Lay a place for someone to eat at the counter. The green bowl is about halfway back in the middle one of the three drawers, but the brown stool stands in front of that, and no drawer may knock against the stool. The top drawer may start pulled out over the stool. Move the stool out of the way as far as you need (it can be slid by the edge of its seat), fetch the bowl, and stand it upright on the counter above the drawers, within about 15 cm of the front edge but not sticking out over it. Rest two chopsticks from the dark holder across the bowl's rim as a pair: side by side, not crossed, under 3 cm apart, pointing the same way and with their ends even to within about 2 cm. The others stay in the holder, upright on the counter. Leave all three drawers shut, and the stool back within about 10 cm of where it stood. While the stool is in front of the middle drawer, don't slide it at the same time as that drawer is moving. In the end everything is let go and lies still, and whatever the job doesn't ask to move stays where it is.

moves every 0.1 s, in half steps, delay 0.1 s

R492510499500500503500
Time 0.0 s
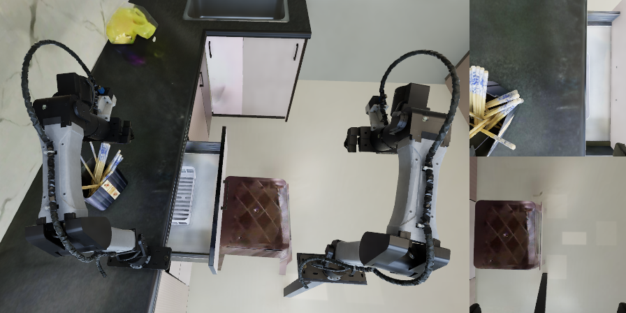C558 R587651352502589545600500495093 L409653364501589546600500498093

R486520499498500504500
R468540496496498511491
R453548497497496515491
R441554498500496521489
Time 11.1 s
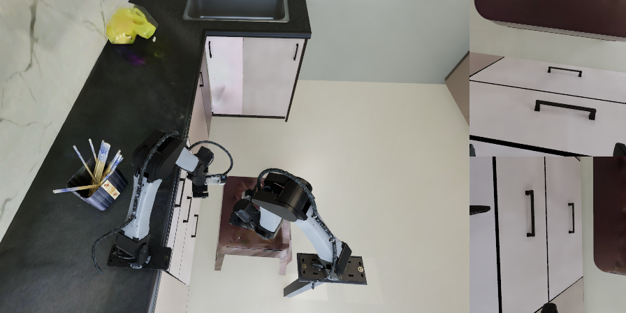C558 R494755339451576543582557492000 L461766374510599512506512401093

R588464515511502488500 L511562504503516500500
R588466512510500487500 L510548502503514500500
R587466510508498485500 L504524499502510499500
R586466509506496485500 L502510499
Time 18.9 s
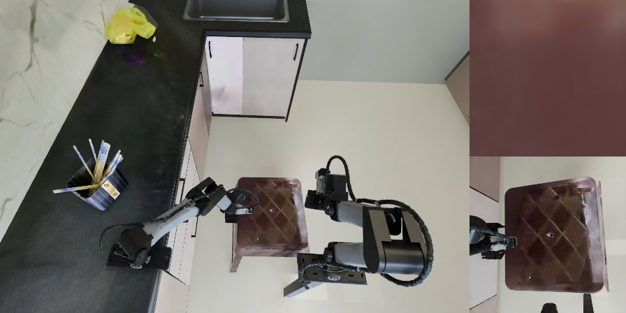C558 R567730348484583553597523494000 L496838373522595521495523403093

L546482511504504486500
L546482511504504486500
L546482511504504486500
L543482511504504486500
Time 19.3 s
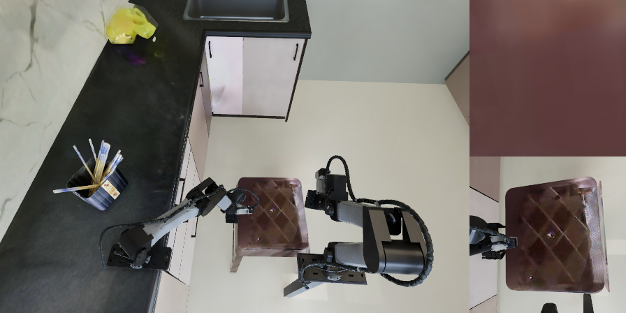C558 R567730348484583553597523494000 L496838373522595521495523403093

L536484512504504489500
L525486511504502492500
L515490511503502495500
L506492510
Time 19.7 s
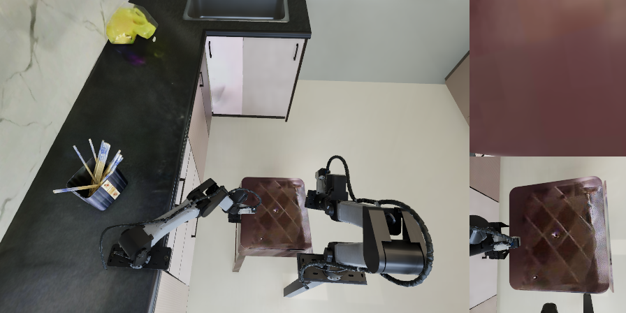C558 R567730348484583553597523493000 L501837373527594521495523403093

L503494510
L502494509
L502494509
L502494509
L502496509
L501496507
L501496507
L501496507
L500496506
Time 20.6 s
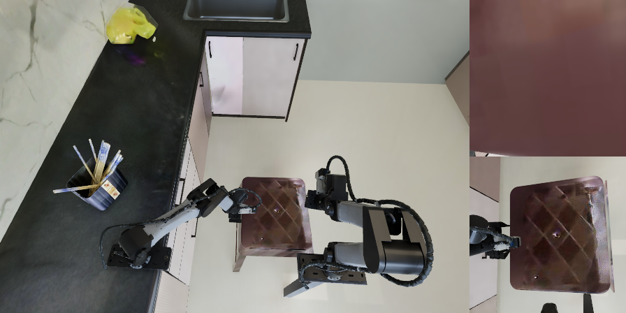C558 R567730348484583553597523493000 L501837374528594521495524403093

L500496506
L500496506
L500496506
L498498504
L498498504
L500496503
L493488504501496502500
L487480503504492502500
L470460505504484502491
L453448503505478503491
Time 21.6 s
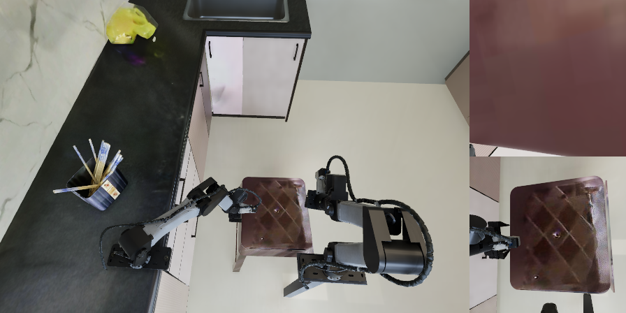C558 R567730348484583553597523493000 L502833374530593524496526404089

L435446497507468505487
L425450498510460505492
L417460491511452507487
L413468484512446508491
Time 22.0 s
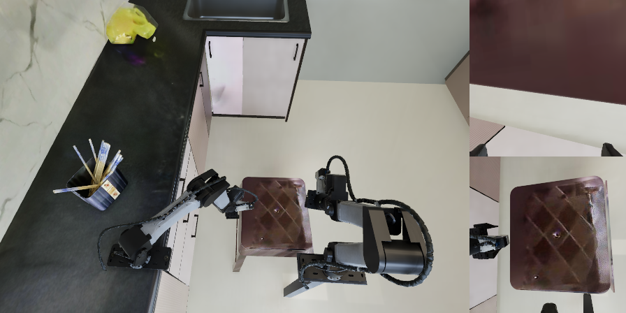C558 R567730348484583553597523493000 L496824374527591530506530405075

L412474480514442507486
L413472477516438507491
L413470477516438507486
L414468476516438507490
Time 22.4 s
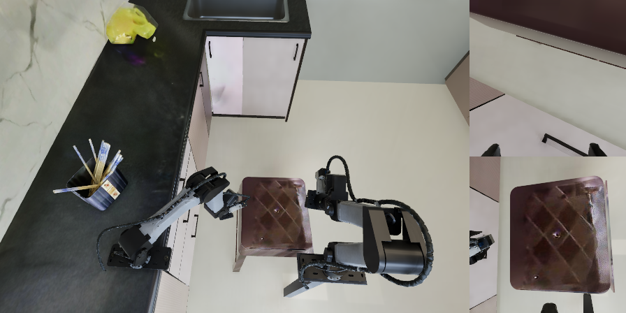C558 R567730348484583553597523493000 L483817370516589542531536412055

L414466476518438506486
L410466477519436507491
L406468472518436509486
L403468469518436509491
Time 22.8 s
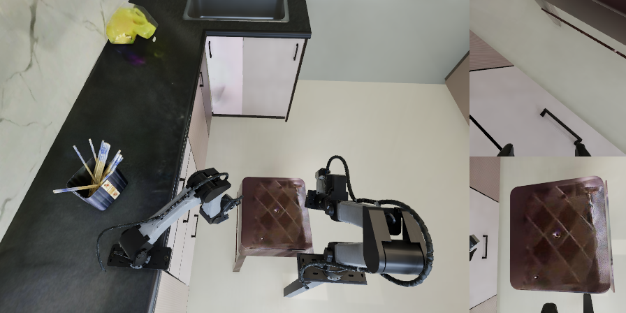C558 R567730348484583553597523493000 L476812368505586551549542424040

L399472470518434509489
L397476471517434511493
L394484474517436511493
L389490471517436514500
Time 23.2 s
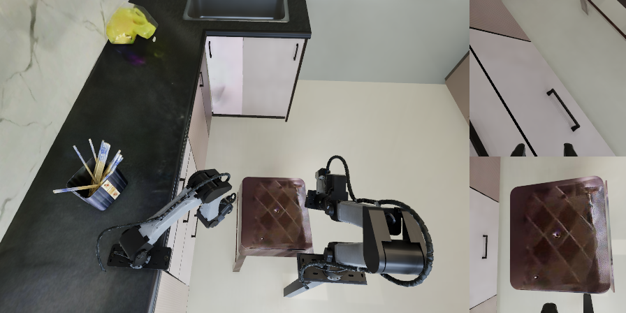C558 R567730348484583553597523493000 L467807366491582557568547444026

L383498470516438516500
L385504469513440518500
L395508468508452519500
L398514466505458519500
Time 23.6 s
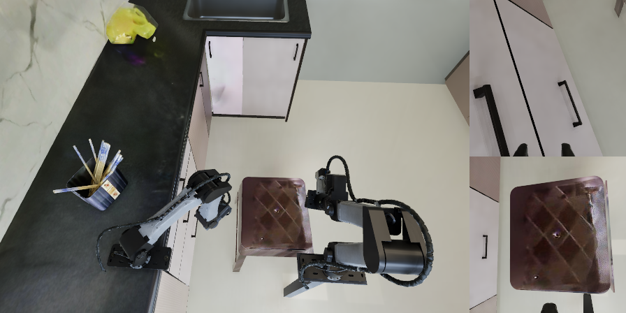C558 R567730348484583553597523493000 L459805365478577560581549467024

L399516464502462521500
L400520462501466523500
L401522458499470524500
L400524453496474527500
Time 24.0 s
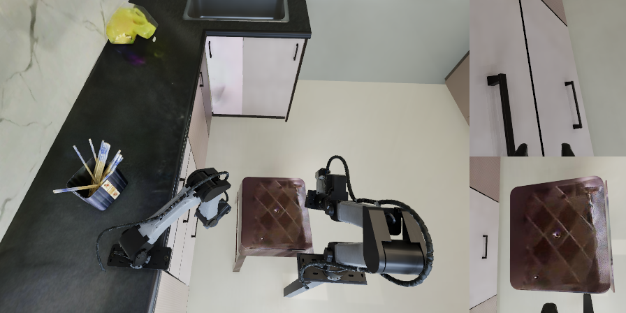C558 R567730348484583553597523493000 L456805367471575560586548482024

L408522452495480528500
L409520454496480527500
L412518454495480525500
L409518454495478525500
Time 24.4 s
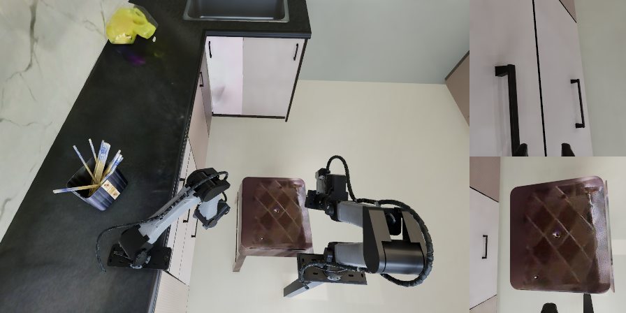C558 R567730348484583553597523493000 L452806367466574559587548490024

L413518456493482526500
L419516453493486526500
L424516454492490528500
L426514453492492528500
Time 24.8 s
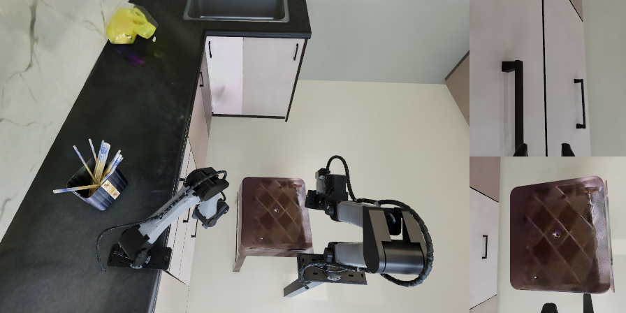C558 R567730348484583553597523493000 L451806367464573558588548495024

L427514454491494526500
L429514453491494526500
L435512458491494523500
L456506472494496518500
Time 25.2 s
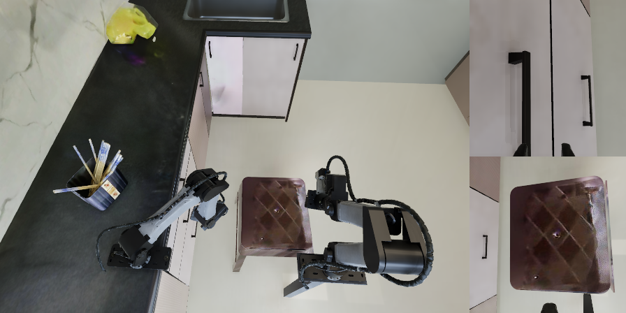C558 R567730348484583553597523493000 L445808364458572556585553496024

L474500485496498511500
L490498495
hold
hold
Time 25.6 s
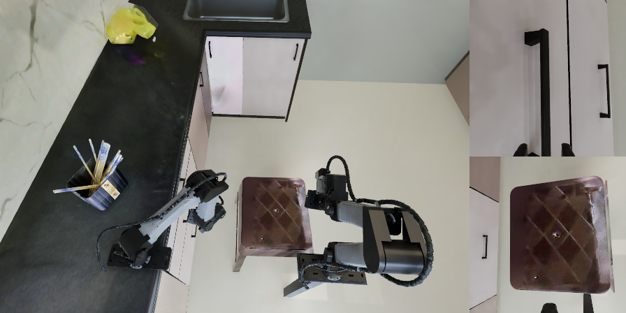C558 R567730348484583553597523493000 L442808362454570554582557496024

hold
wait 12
L497508503
L491514502
L483528501
